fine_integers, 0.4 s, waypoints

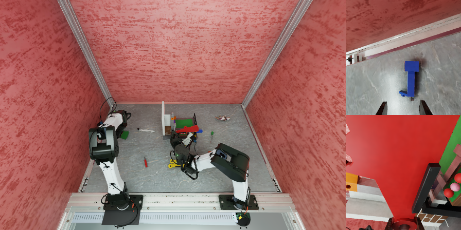R 348 35 148, 98 19 -7, -2 -26 -97, 26. L 324 454 88, -20 61 -77, 90 -19 -38, 35. Camera -126 56 892, 64 -1 -77, 0 -100 1
34794,3458,14783,-15175,9543,-12161,2565,32401,45355,8842,-20072,-14341,-2725,3451

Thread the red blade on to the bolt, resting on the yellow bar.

36298,3619,14455,-15072,9639,-12232,0,32397,45338,8829,-20099,-14322,-2751,3443
